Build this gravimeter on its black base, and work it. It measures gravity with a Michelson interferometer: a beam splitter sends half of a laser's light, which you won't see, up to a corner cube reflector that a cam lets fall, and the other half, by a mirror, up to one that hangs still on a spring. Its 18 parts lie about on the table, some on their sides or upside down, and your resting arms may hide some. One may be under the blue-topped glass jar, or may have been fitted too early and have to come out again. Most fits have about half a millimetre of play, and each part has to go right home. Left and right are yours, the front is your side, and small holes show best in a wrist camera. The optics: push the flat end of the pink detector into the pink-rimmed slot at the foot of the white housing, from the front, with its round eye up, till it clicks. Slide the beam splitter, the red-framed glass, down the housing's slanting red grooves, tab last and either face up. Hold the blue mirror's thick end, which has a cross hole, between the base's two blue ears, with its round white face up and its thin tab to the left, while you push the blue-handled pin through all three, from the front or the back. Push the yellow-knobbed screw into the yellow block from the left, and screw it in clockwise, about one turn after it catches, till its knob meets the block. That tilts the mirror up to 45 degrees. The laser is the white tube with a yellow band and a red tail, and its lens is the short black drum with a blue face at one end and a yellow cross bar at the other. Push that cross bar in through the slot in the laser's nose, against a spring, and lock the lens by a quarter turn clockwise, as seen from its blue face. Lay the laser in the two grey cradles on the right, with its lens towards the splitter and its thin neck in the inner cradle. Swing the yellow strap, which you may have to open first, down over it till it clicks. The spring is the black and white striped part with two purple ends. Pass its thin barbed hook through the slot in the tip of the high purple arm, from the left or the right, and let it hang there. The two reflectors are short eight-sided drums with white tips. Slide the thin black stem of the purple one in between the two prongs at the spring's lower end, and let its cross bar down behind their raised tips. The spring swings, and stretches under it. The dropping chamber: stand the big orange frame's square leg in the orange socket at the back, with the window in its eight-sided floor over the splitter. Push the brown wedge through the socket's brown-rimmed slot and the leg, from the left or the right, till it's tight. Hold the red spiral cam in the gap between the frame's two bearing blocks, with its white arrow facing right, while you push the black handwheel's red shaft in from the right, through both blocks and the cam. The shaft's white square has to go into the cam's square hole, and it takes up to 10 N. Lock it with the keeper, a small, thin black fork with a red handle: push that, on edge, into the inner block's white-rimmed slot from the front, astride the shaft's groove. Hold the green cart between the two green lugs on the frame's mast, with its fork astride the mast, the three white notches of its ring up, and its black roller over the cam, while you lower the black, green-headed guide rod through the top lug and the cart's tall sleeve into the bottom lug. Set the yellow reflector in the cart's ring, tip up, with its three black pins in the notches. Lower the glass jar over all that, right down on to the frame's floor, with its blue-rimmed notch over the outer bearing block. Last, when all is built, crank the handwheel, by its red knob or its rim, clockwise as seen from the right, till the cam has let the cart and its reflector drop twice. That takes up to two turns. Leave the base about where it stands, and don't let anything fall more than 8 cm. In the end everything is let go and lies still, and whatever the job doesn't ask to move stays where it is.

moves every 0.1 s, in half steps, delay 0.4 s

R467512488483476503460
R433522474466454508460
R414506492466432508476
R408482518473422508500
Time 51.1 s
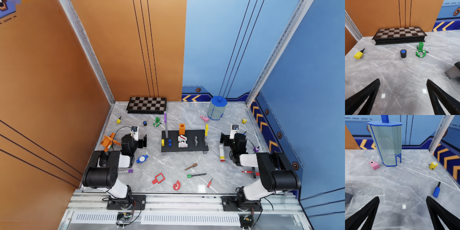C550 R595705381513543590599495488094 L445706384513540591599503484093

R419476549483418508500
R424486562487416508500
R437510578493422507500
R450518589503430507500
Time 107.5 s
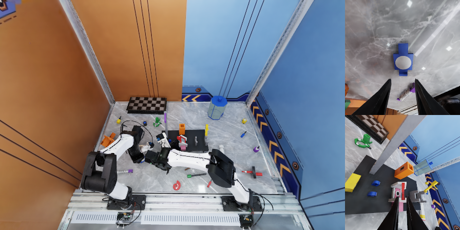C550 R506688360534536587571430501014 L445715343494600496552500415047

L498520496499498497500
L496520495
L496518495498496499500
L497514498
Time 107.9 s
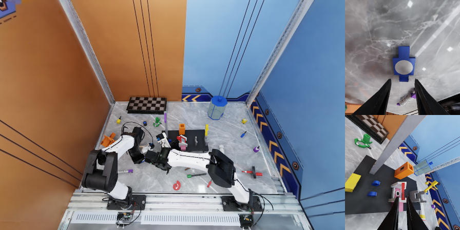C550 R506688360534536587571430501014 L445719343494600497552500415047

L497510501
L496506502
L497506501
L497504501
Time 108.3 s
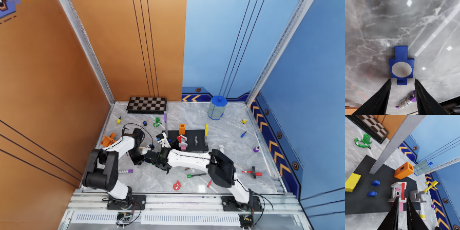C550 R506688360534536587571430501014 L445721342494600495552499415047

L497504501
hold
hold
hold
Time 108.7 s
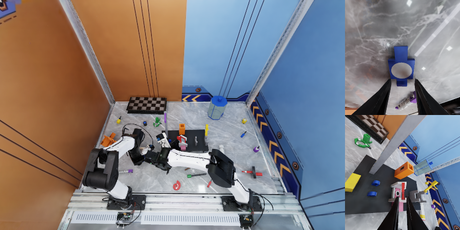C550 R506688360534536587571430501014 L444721342494600495552499415047

hold
hold
L503500499498500499460
L503500499498500499460
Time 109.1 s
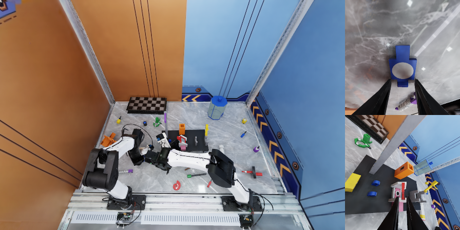C550 R506688360534536587571430501014 L444722342494600496553499415047

L500500500500500500473
L500500500500500500482
L500500500500500500482
L500500500500500500482
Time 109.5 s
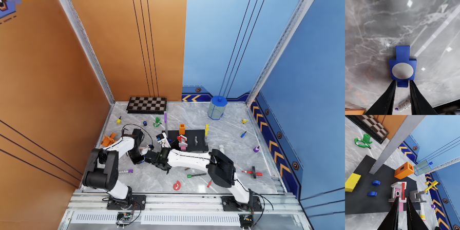C550 R506688360534536587571430501014 L444722342495600496553499415023

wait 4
L500472500
L500446500
L504432505500482500490
L508430513504464501490
L513450521503442499490
